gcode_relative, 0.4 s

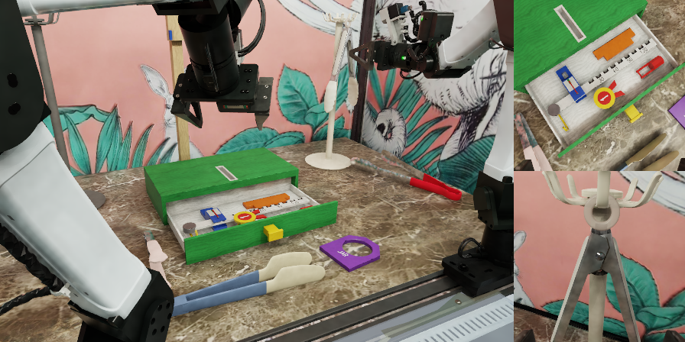R 486 -363 324, 95 32 3, 32 -95 1, 79. L 219 99 258, 51 -33 -80, -53 -85 2, 93. Camera -320 291 410, 84 -37 -38, -40 -91 0

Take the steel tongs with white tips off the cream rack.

T1 G91 G1 X19.4 Y7.4 Z0.3 A0.7 B-0.1 C0.3 S77.9
T2 G91 G1 X0.0 Y0.0 Z0.0 A0.0 B0.0 C0.0 S93.1
